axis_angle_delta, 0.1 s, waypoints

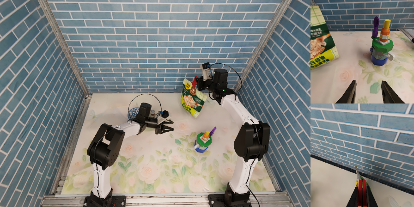R 595 -199 280, 86 35 -37, 37 -93 -1, 12. L 356 -38 140, -2 -96 -27, -100 1 2, 41. Camera -112 71 916, 63 -2 -77, -2 -100 1

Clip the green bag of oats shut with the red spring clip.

right position: -0.2 0.0 -1.8; rotation: 0.32 0.48 0.81 0.5; gripper: 0.6
left position: 0.1 0.0 0.0; rotation: -0.12 0.43 -0.89 0.8; gripper: 4.1
